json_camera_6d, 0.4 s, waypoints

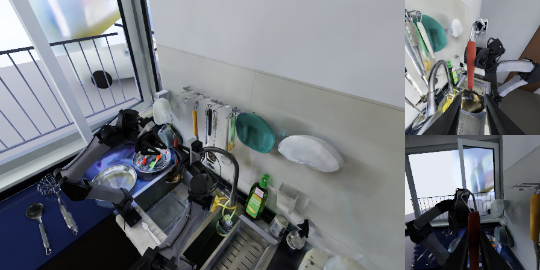R -95 51 698, -68 -65 33, 68 -40 61, 19. L -169 58 741, 88 40 -25, -43 48 -77, 42. Camera 984, -1 -77 -63
{"right": {"position": [-0.095, 0.051, 0.698], "rotation": [0.268, -0.641, -0.719, 0.679, -0.403, 0.613], "gripper": 0.019}, "left": {"position": [-0.169, 0.058, 0.741], "rotation": [0.186, -0.783, -0.593, -0.428, 0.479, -0.766], "gripper": 0.042}}

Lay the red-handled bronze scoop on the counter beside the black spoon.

{"right": {"position": [-0.096, 0.051, 0.698], "rotation": [0.264, -0.642, -0.720, 0.677, -0.409, 0.613], "gripper": 0.000}, "left": {"position": [-0.109, 0.080, 0.740], "rotation": [0.152, -0.743, -0.652, -0.528, 0.497, -0.689], "gripper": 0.042}}
